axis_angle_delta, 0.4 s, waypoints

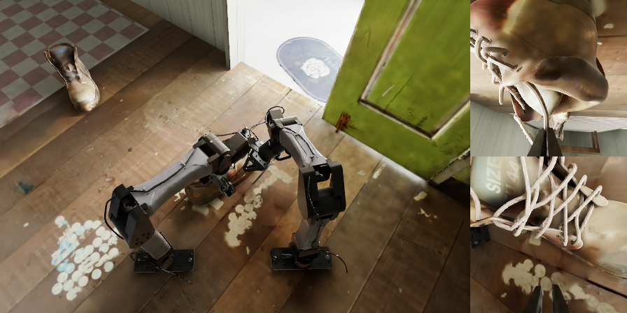R 284 -56 154, -11 64 -76, 83 -36 -43, 12. L 258 88 216, 43 35 -83, -69 72 -5, 4. Camera -173 -31 1008, 51 1 -86, -1 -100 -3

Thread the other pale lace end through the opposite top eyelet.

right position: 0.0 0.0 0.0; rotation: 0.31 0.95 0.09 0.3; gripper: 1.2
left position: -0.2 -0.9 -0.4; rotation: 0.42 0.25 0.87 0.6; gripper: 0.0
